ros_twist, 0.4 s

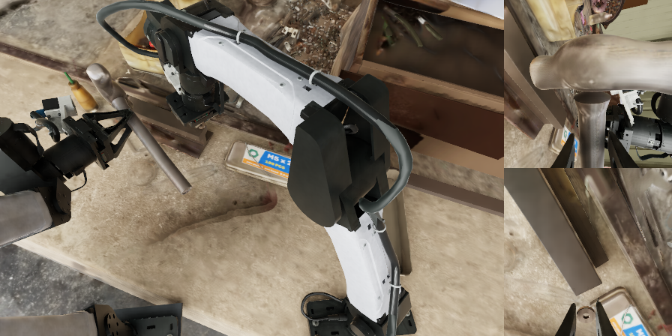R 403 68 106, 19 11 -97, 55 -84 1, 17. L 376 200 150, 74 -66 -13, -1 -21 98, 29. Camera 48 4 562, 45 -8 -89, -9 -100 4

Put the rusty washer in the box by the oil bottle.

right_twist: {linear: {x: -0.122, y: -0.223, z: -0.014}, angular: {x: -0.04, y: 0.07, z: -0.50}}
right_gripper: {position: 0.000}
left_twist: {linear: {x: 0.000, y: 0.000, z: 0.000}, angular: {x: 0.00, y: 0.00, z: 0.00}}
left_gripper: {position: 0.000}
